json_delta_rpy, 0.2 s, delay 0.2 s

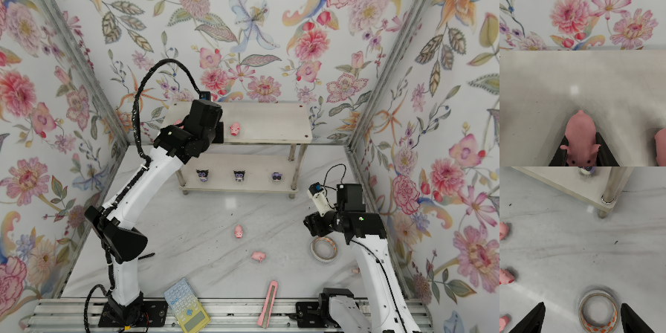R 244 -270 173, 50 24 -83, 42 -91 0, 71. L 472 70 363, 88 -2 -48, -3 -100 -1, 25. Camera -125 -57 876, 64 0 -77, 0 -100 0

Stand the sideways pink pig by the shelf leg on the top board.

{"right": {"grip": 0.78}, "left": {"position": {"x": -0.4, "y": -0.1, "z": -0.3}, "grip": 0.21}}
